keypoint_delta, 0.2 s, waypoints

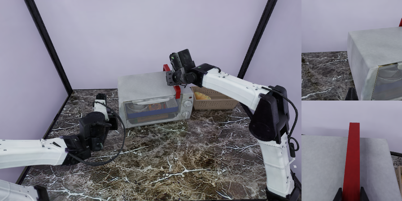R 101 443 675, -19 55 81, 97 2 22, 21. L -182 473 482, 3 15 99, 100 -1 -3, 0. Camera 684, -1 66 75, 100 2 0

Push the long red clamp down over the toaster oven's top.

R500521507524512498484511488 L500500500
